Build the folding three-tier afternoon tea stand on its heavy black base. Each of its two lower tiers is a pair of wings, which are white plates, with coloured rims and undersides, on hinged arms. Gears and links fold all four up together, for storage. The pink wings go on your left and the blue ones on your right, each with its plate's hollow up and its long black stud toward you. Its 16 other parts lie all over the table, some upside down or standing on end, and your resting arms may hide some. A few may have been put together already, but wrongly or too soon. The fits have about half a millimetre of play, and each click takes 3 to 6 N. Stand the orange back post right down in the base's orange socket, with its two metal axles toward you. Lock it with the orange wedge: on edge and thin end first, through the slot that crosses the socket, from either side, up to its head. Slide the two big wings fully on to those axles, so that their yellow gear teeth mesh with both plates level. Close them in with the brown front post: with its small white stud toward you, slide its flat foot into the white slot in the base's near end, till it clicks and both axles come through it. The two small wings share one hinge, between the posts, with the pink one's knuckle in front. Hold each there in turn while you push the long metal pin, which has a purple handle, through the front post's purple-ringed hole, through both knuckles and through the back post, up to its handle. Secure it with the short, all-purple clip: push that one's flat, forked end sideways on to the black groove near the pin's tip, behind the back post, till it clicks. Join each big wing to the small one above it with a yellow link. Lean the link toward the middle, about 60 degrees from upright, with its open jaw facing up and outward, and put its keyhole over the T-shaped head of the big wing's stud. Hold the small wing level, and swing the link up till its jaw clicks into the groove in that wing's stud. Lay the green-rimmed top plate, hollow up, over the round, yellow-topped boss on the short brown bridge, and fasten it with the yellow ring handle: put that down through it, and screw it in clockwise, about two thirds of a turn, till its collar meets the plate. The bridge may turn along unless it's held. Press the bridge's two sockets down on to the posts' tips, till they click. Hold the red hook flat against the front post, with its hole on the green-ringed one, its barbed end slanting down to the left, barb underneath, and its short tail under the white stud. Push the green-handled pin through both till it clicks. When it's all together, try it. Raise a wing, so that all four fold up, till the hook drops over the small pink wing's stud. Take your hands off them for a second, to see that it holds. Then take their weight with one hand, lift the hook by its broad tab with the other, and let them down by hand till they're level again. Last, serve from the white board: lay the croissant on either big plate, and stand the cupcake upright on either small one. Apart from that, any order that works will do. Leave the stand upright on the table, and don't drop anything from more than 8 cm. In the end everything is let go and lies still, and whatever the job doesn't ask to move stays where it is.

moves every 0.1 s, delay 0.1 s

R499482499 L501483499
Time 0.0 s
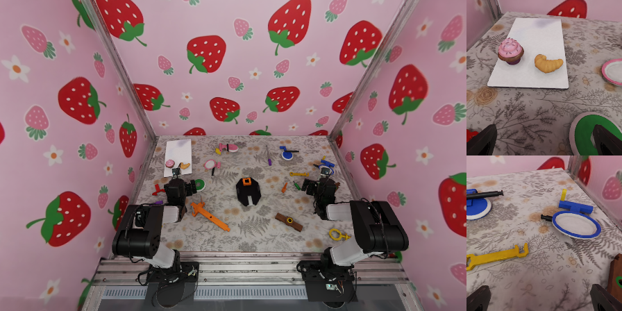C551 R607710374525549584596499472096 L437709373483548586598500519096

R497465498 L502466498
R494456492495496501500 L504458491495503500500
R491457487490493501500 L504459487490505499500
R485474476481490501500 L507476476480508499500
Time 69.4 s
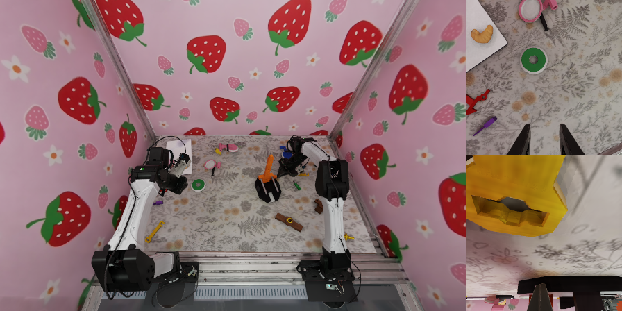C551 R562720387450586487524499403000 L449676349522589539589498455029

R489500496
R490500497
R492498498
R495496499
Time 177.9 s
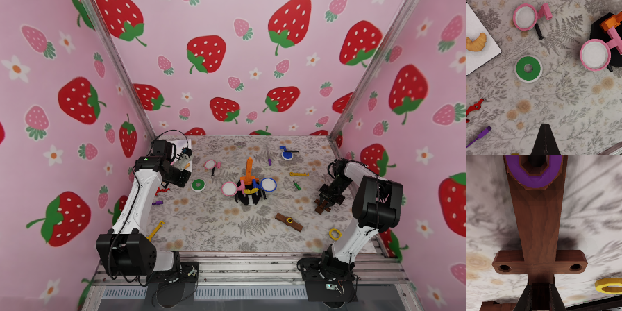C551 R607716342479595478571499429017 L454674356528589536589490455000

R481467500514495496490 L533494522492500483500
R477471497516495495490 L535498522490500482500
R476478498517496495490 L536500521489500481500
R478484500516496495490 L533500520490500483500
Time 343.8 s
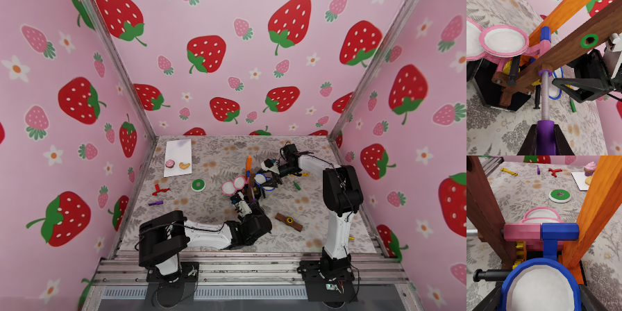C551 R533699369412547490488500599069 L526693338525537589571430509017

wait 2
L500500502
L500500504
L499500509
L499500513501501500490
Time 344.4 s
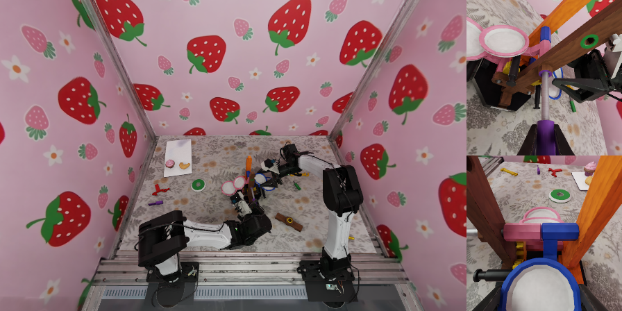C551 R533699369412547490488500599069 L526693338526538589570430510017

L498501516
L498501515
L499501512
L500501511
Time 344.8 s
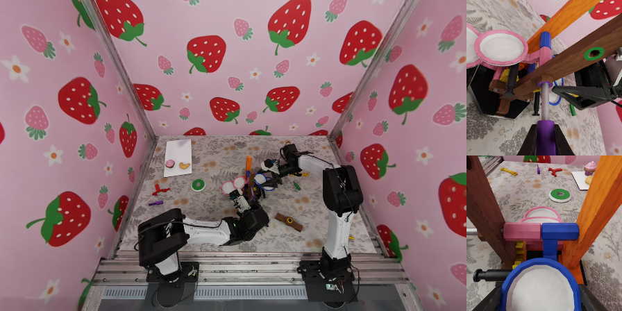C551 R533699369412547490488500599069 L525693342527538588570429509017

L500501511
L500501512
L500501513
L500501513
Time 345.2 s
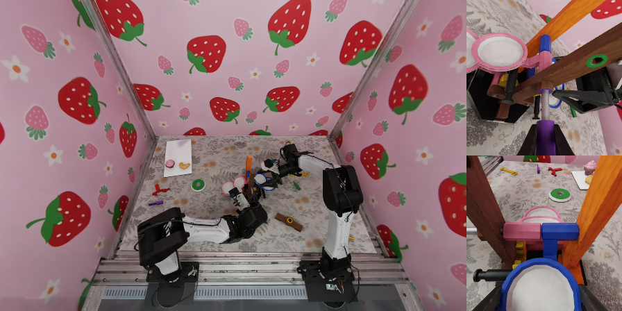C551 R533699369412547490489501599069 L525693344527539588570429509017

L500501511
L501501508
L501501507
L501501506
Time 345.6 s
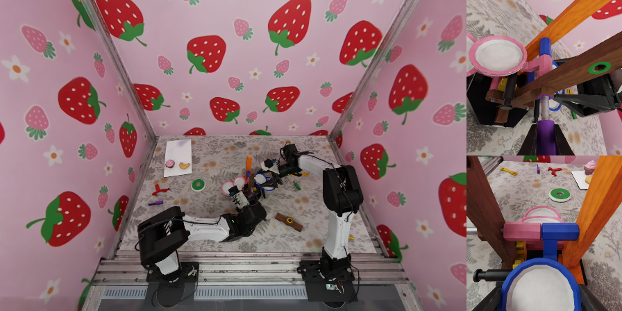C551 R533699369412547490489501599069 L524693346528539588570429509017

L501501506
L501501506
L501500505
L501500503
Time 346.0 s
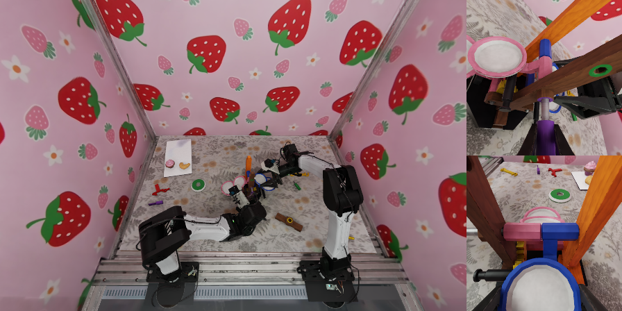C551 R533699369412547489489501599069 L525693347527538589570429508017

hold
hold
hold
hold
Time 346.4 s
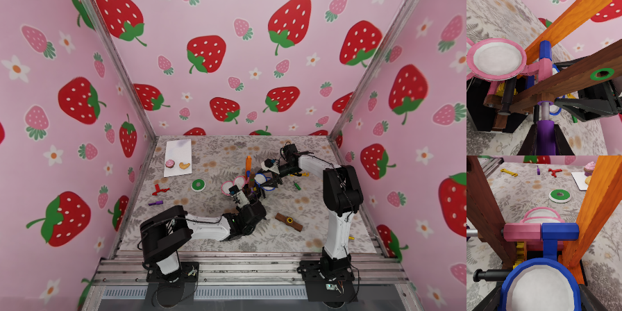C551 R533699369412546489489501599069 L525693347527537589570429508017

R500502500499500503490
R500503500499500507490
R499505500498500511490
R498505501498501514490
R498504502499501510490
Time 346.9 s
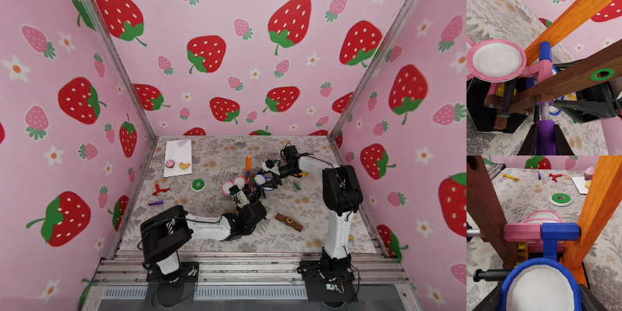C551 R533700369409541489488502599069 L525693347526537589571430508017

R499502503500501506490
R500501504
R500500503
R501500503
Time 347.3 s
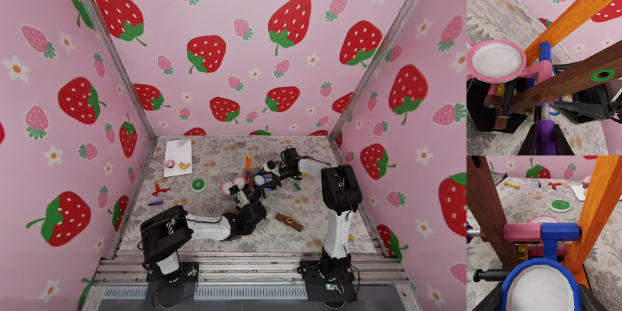C551 R532701368407535489489501599069 L525693347526537589571430508017

R501500503
R501500503
R501500503
R501500502
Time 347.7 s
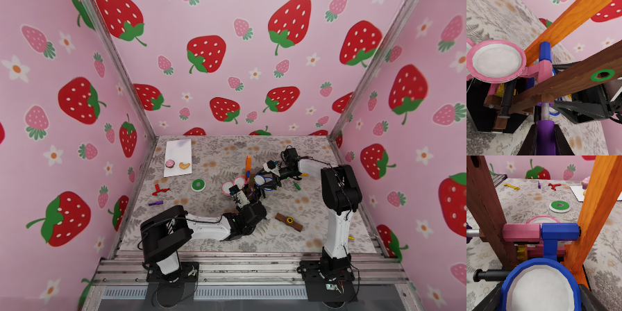C551 R532701369407534489489501599069 L525693347526537589571430508017

hold
hold
hold
R500500500500500500524 L500500500500500500514
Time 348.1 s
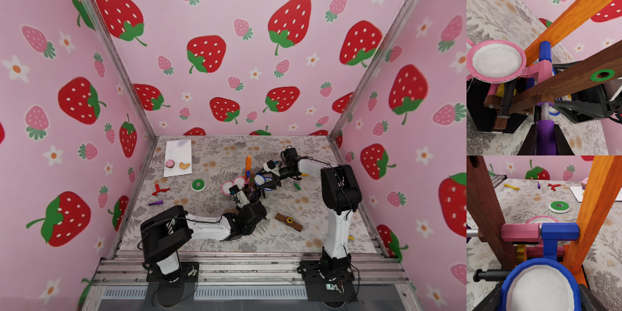C551 R532701369407534489489501599069 L525693347526537589571430508017

R500500500500500500524 L500500500500500500509
R500500500500500500522 L501500494500500500507
R501504500 L502500487
R509502501499501497500 L502500481
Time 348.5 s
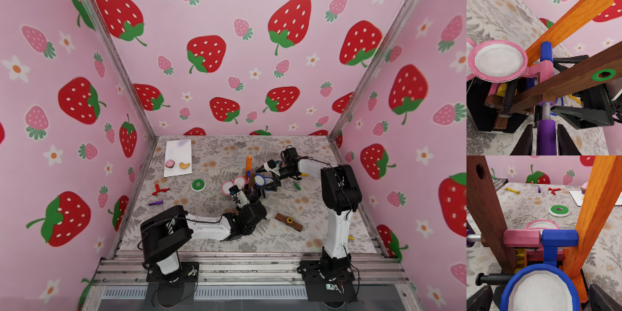C551 R532700369406532489488500599092 L525694347526538589571430509025

R515500502499501497500 L501499478
R517499502500501497500 L498498483
R517497503 L495497488
R513499500 L494496492
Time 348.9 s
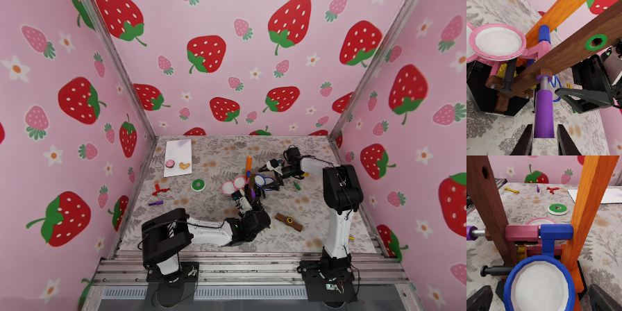C551 R535699370406532490490501599092 L527695341527538588571430508025

R511499499 L495495493
R511500499 L495496493
R511500499 L496496493
R511500499 L496495493
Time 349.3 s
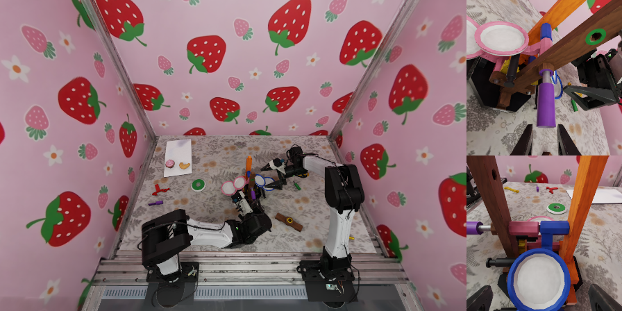C551 R538697370406532490490500599092 L527695339527538588571430509025

R510500499 L496495493
R507500499 L496495495
R504501499 L495495497
R503502499 L495495499
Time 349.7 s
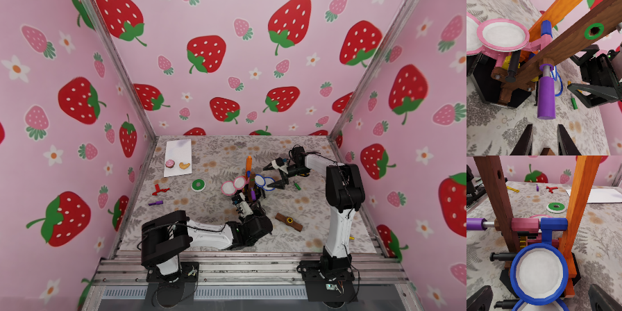C551 R541697370406533490490500599092 L527695337526538588571431509025

R502502499 L496494499
R502502500 L496495499
R502501500 L496494499
R502502500 L496496499
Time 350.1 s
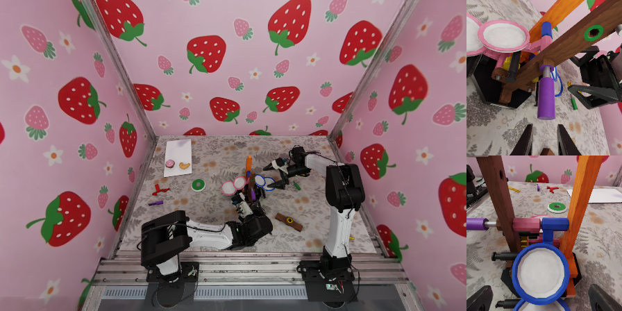C551 R541697370406533490489500599092 L527694337526538589571430509025

R502502500 L497499499
R502503500 L497502499
R501502500 L498503499
R501502500 L499502499
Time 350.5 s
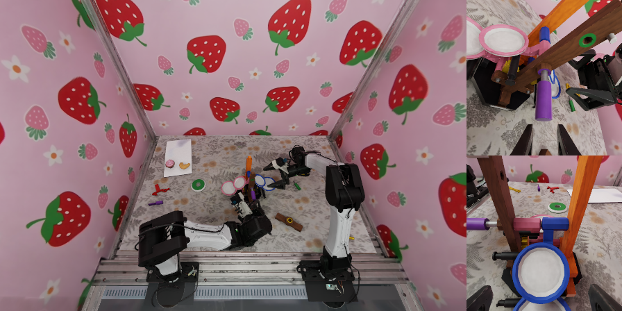C551 R541697370406533489489501599092 L526693337526537589571430509025

hold
hold
hold
hold
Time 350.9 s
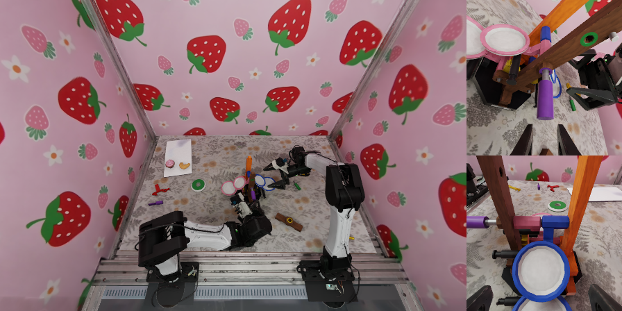C551 R541697370406534489489501599092 L526694337526537589571430509025

hold
hold
L500500500500500500475
L500500500500500500475
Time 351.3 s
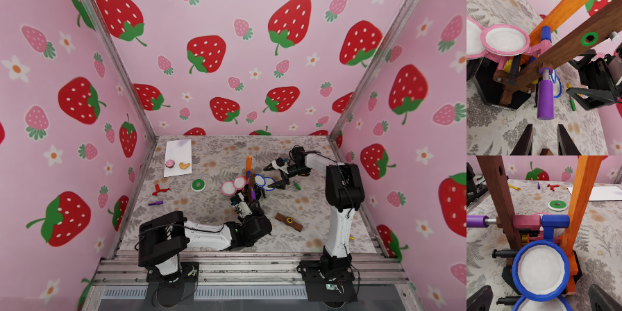C551 R541697370407534489489501599092 L526694337526537589571430509017

L500500500500500500492
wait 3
L500501504
L499501508
L499501511
L500501512
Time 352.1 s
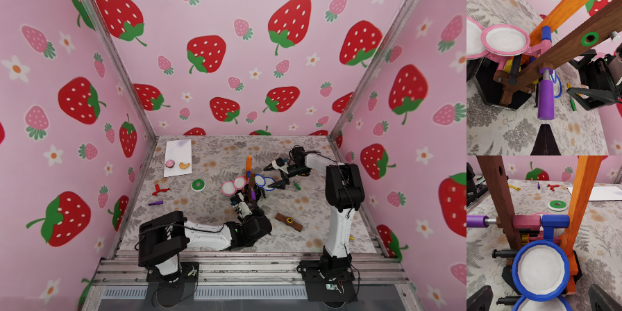C551 R541697370407534489489501599092 L526694337525537589571430509000

L501501510
L503502509
L503502510
L503502510
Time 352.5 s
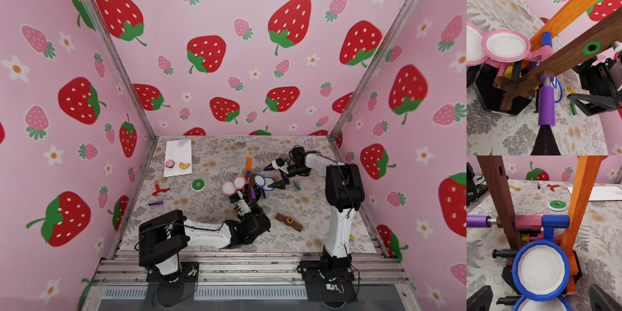C551 R541697370407534489489501599092 L525693340525537590571430509000

L503503511
L503503511
L504503510
L504504508
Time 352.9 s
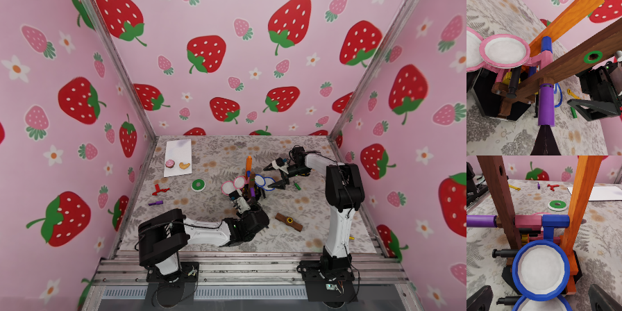C551 R541697370407534489489501599092 L524693342524536590571430509000

L505504505
L505504504
L505504504
L505504504
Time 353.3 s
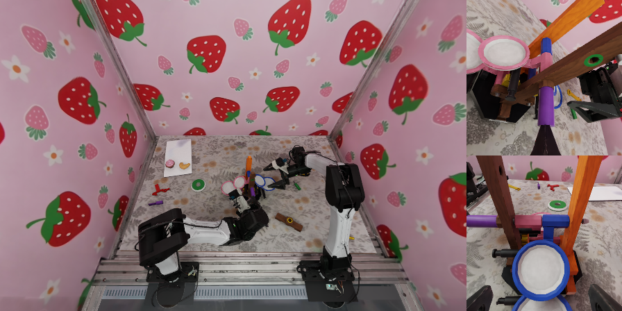C551 R541697370407534490489501599092 L524693342525536590571430509000

L504504504
L503502503
L502500502
L500499502
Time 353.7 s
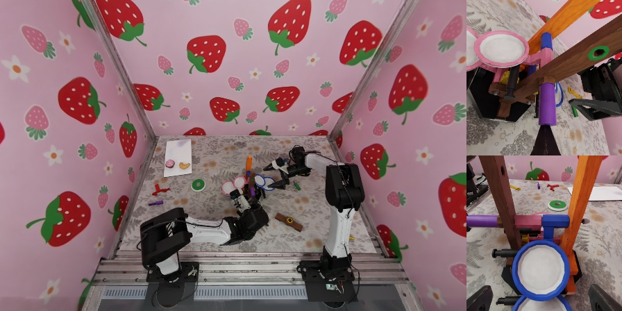C551 R541697370407534490489500599092 L525694343527538589571430508000

L500498502
L500498502
L500498502
L500498502
L500498502
L500498502
L500498502
L500498502
R508495497497506496500 L501499494
R517491493495513492500 L502499486500501500500
R525486490494519488500 L494491487499498500500
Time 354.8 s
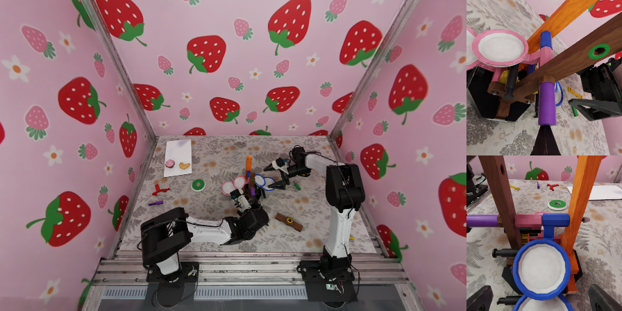C551 R542698369407535491491503600092 L526694343527538589571430508000

R529480494495521487500 L487482488497495501500
R527482499495522486500 L477471491495492502500
R526489499493522486500 L470464493494489502500
R520497498493517489500 L470475492494491504500
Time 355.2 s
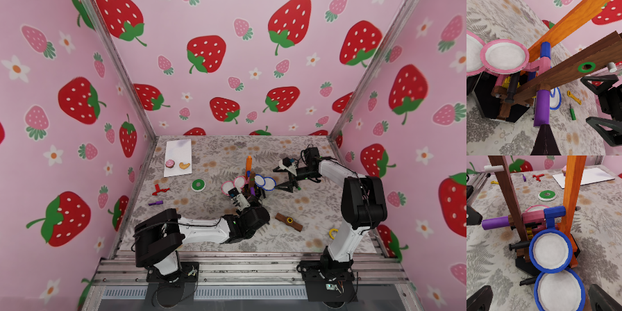C551 R550691365411545506511508599092 L523688343523539589570429513000

R519498498493516489500 L462486493492489507500
R520497498494516490500 L455493494490487509500
R521496496494516489500 L452490495489485508500
R523492495495518489500 L448489494489484507534
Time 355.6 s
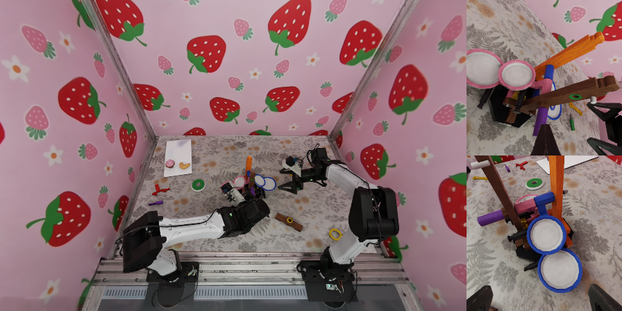C551 R556689363418554516527513595092 L515680344512545588568432526000

R524491495494519488500 L444493494489483507534
R522495494493517490500 L449499492489485508522
R523496493493517489500 L448504492489485508500
R525497492492518489500 L448505491488484508500
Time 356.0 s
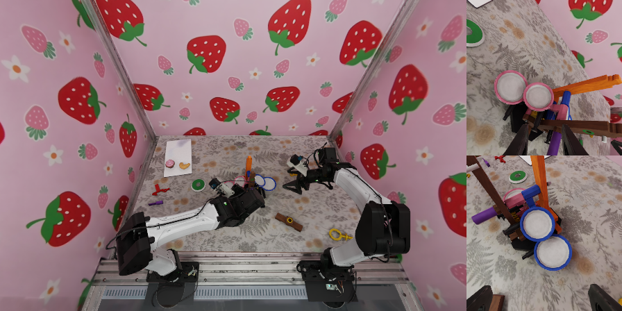C551 R562685361426562527543512590092 L502676346496554584564437543034

R523498491492516490500 L453506491489486507500
R524496491492517489500 L453507490488486506500
R525496491492518489500 L452510490487486505500
R523495492493517489500 L457510489488487505500
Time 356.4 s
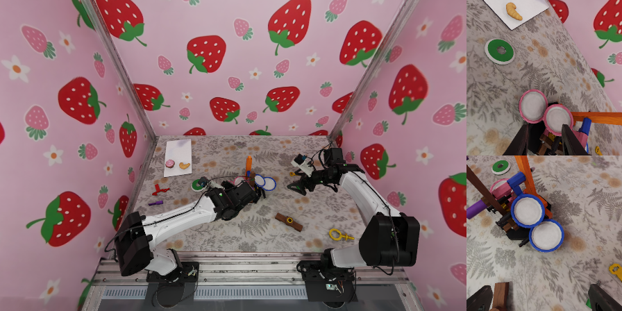C551 R568683358437571532556514581092 L489677348479560577558444559034

R525491493494518489500 L456510489488487505500
R526489494495519488500 L456510489487487504500
R524488496496517489500 L459510489487488504500
R526486496496518489500 L459511489487487504500
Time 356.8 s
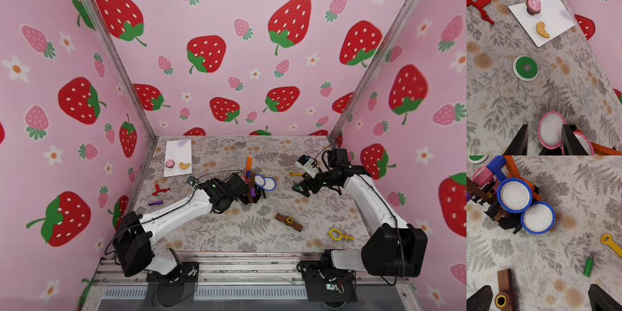C551 R573682355449579535569513571092 L475679349465565567548451573034

R527485495496518488500 L459511488486487505500
R525487495496517489500 L462512488487488505500
R526486494496518489500 L461513488486487505500
R527486493496518488500 L460514488485487505500
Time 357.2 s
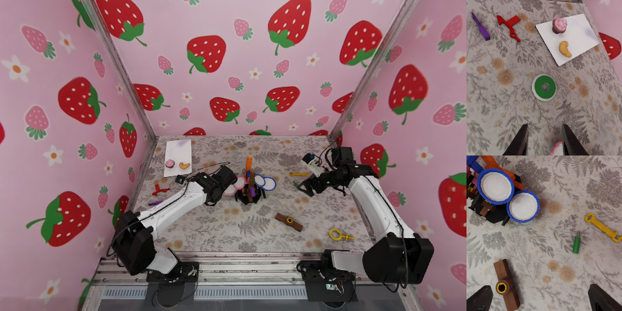C551 R579679353462585537580510559092 L462681351454570555536458583034

R525486494497517489500 L464513488486488504500
R518489497499512491500 L463514488485488504500
R512492499500508494500 L463515487485488504500
R508494501501505496500 L466514488485489504500
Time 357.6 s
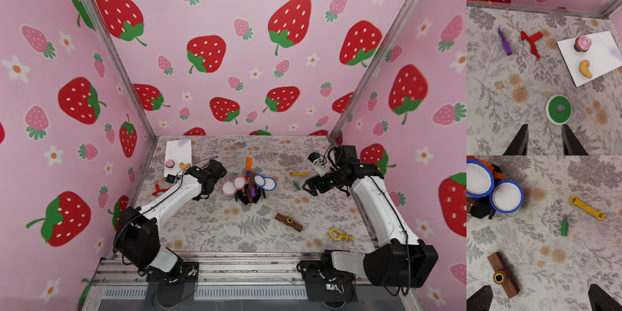C551 R585677350474589537588506548092 L450685352444573540522466592034

R506493504502503497500 L466517487484489505500
R505492505503502497500 L467519488484489504500
R504492505504502498500 L467520488484489504500
R503493505503502498500 L469524488485490504500
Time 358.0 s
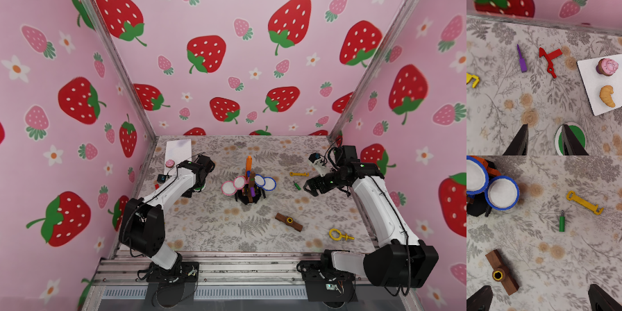C551 R586677350477590536589504546092 L437690353437574523507476597034

R502496503 L472527489486490503500
R501496503 L472530490486490503500
R500498503 L481522490489493502500
R500499502 L484524491490495502500
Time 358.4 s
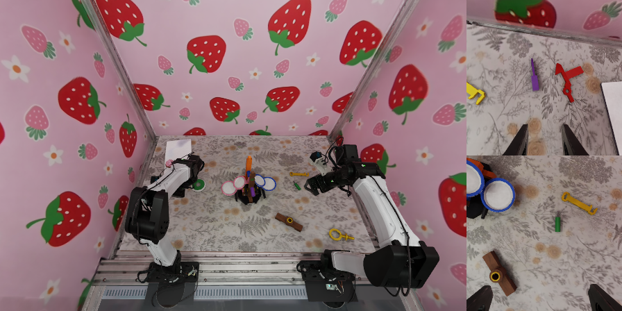C551 R587676350479590538590503544092 L426699353433574506493486599034

R499498502 L486525492491495501500
R499498502 L484529491490494502500
L484528490489495502500
L493517489492498501500
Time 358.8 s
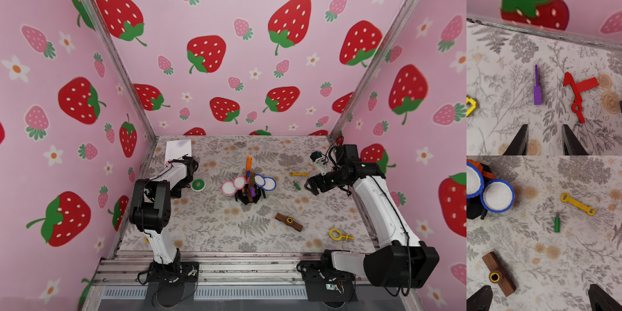C551 R587675351479590538590502544092 L419707354432573496485491598034

L496513490493499501500
L498511489493499501500
L497514488491499502500
L498513487491499502500
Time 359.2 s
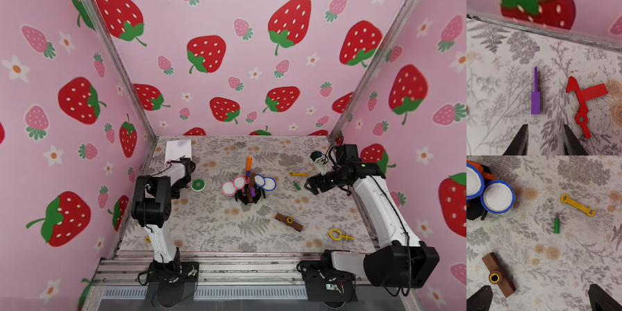C551 R587675351479590539590502544092 L416712354432573493481492598034

L499510488493500502500
L499507489494500502500
L498506489493500502500
L498508487492499502500
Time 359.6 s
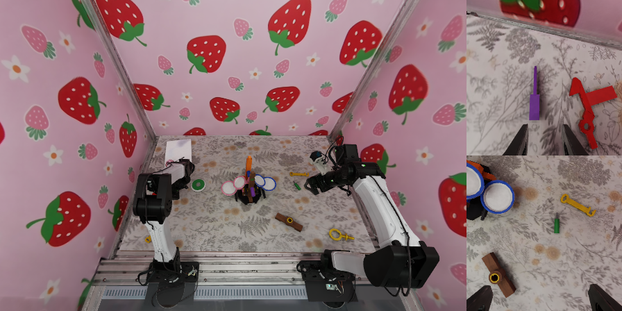C551 R587675351479590539590502544092 L415715354433573491479493598034

L499507487492500502500
L501503488493500502500
L502499489494501502500
L503498489494501502500
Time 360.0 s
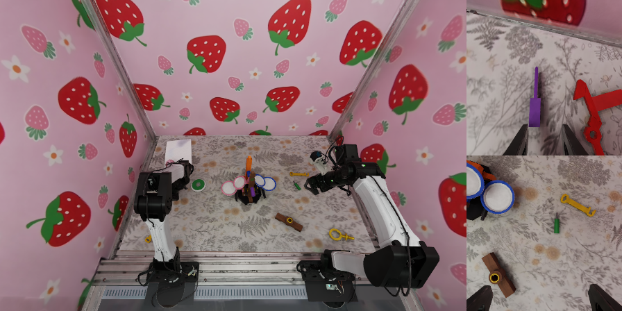C551 R587675351479590539590502544092 L414718354433573488478495597034

L503498488494501502500
L503498488494501502500
L503498488494501502500
L501498489494501502500
L501499491495501501500
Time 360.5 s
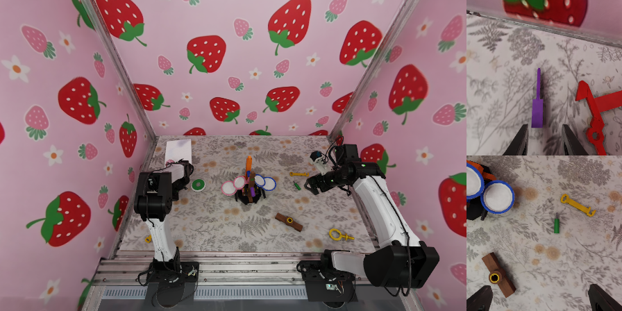C551 R587675351479590539590502544092 L413717353432572487477497597034

L501500493497501501500
L501501495
L501501497
hold
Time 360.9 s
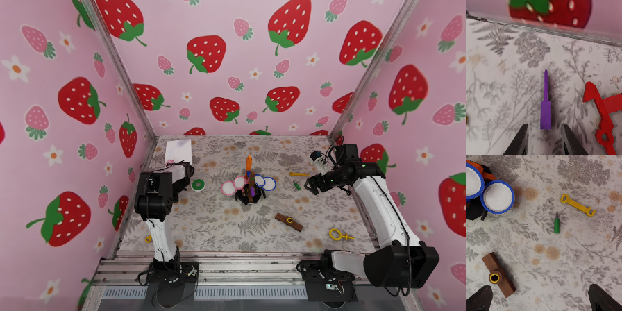C551 R587675351479590539590502544092 L414717351431571485478500598034

hold
hold
L496504500
L493508500
L491509500
